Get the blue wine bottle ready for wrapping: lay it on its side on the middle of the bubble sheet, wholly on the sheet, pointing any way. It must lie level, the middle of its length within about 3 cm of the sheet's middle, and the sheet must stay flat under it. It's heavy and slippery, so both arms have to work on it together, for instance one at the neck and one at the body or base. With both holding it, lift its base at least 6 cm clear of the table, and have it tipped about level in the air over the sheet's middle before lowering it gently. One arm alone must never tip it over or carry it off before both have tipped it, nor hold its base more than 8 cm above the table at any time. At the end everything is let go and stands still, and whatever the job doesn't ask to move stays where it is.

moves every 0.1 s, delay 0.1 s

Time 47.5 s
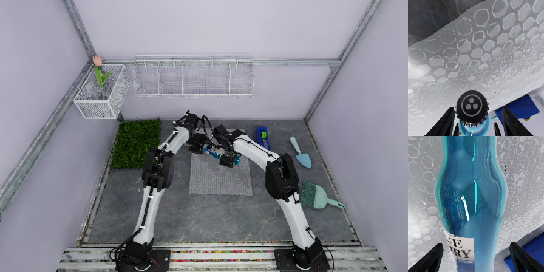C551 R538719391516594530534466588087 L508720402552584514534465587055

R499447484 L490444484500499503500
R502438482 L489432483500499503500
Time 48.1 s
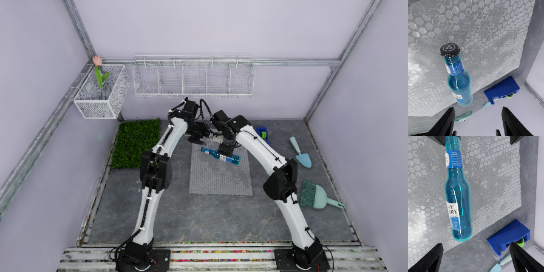C551 R533692392510592538535461585087 L508695403554582519533458585055

R518511474488501490500 L487503477490499506500
R513511480490501492500 L488507480491499506500
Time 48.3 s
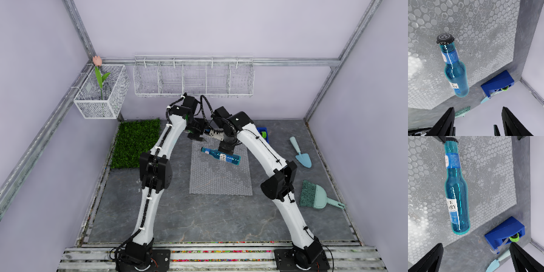C551 R534690391510592538535461585087 L508691402554582520533458584055

R509506485494501494500 L489505484494499506500
R507502488496501496500 L490504486495499505500
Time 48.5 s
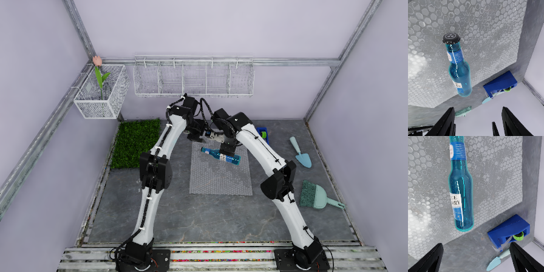C551 R535692388514593533533464587087 L507692401553583517534461586055

R506499491497501497500 L491501489496499505500
R505495494 L493493494500500503500
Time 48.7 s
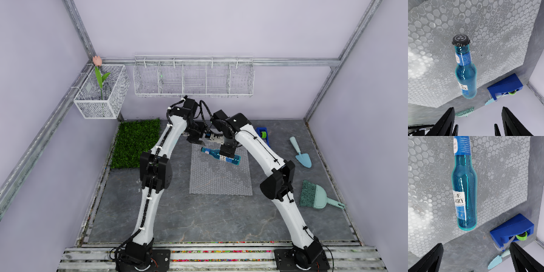C551 R536694387515594531533466588087 L507694399552584514534465587055

R503492497 L495489498
R501496500 L497488500503500501500
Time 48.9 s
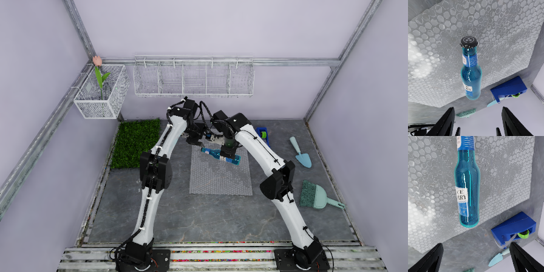C551 R537693386516594529533467588087 L505695397550586511534468588055

R501499500 L499491501
L500496502
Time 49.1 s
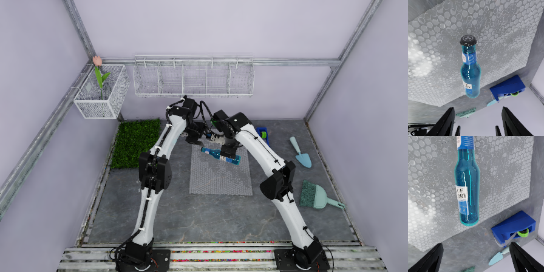C551 R537693385517594529533467588087 L505693397549586513534467588055

R500499502 L501500502
L501502501
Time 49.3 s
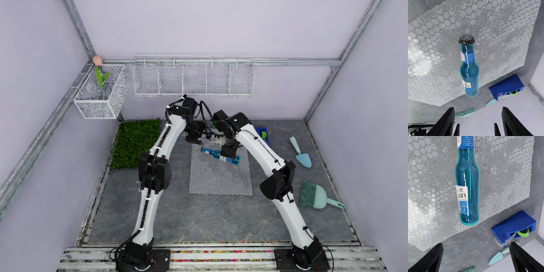C551 R537693385517594529533467588087 L505692397549586514534466588055

R500499502 L501504501
L500504501
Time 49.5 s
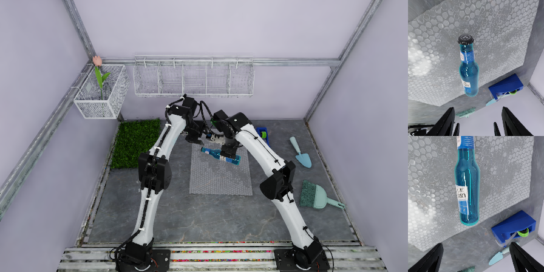C551 R537693385517594529533467588087 L505692397549586514535466587055

L501504501
L501504501
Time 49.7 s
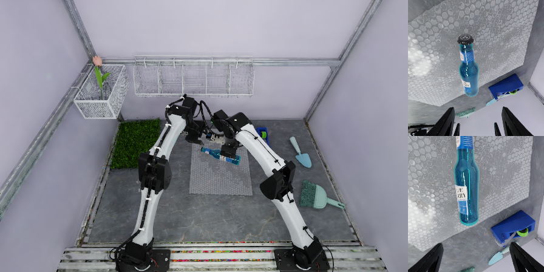C551 R537692385517594529533467588087 L505691397549586514535466587055

L501504501
L500504501
L500506500
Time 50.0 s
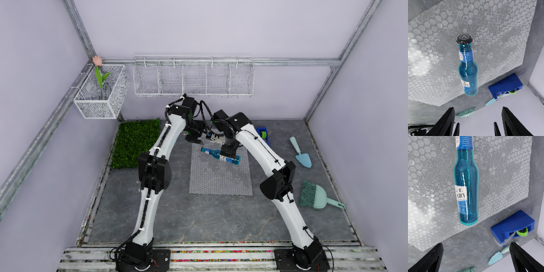C551 R537692385517594529533467588087 L505691397549586515535465587055

L500506500
L500506499
L500506500
L500506499
L500505500
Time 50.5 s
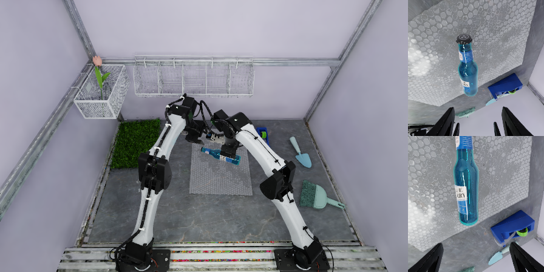C551 R537692385517594529533467588087 L505691397549586515535465587055

L501504499
L500503500
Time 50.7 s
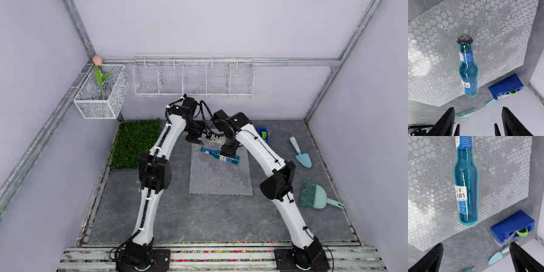C551 R537692385517594529533467588087 L505692397549586514535466587055

L500501500
hold
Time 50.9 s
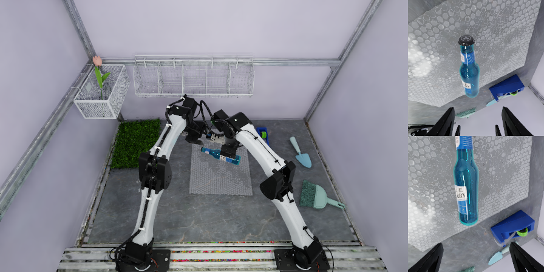C551 R537692385517594529533467588087 L505693397549586514535466587055

hold
hold
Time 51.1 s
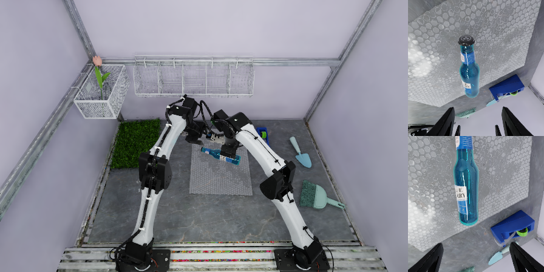C551 R537692385517594529533467588087 L505693397549586514535466587055

hold
hold
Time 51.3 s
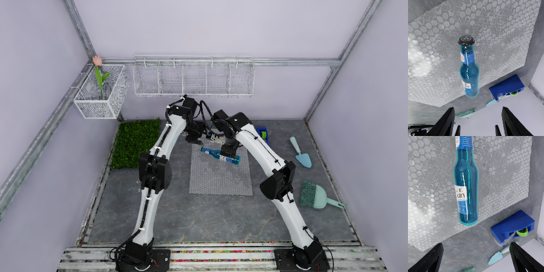C551 R537692385517594529533467588087 L505693397549586514535466587055

hold
hold
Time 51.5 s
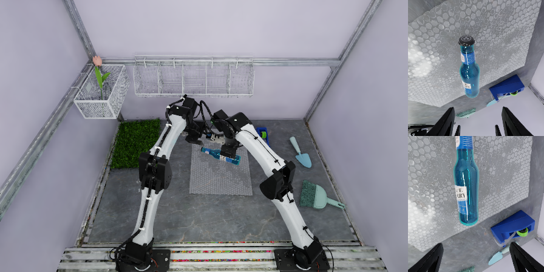C551 R537692385517594529533467588087 L505693397549586513535466588055

done
